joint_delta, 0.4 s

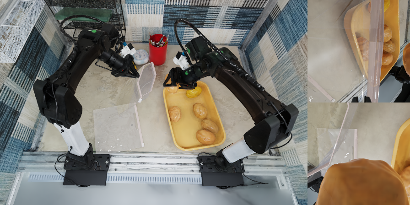R joints 28 91 89 -64 -27 24, 284 -65 232, 8 57 -82, 19 -82 -55, 65. L joints -16 106 104 -79 43 -10, 328 90 235, -8 -69 -72, -14 -71 69, 4. Camera -108 20 832, 46 -1 -89, 1 -100 2

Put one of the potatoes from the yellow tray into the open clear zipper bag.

R629536506682547792495 L500500500500500500496
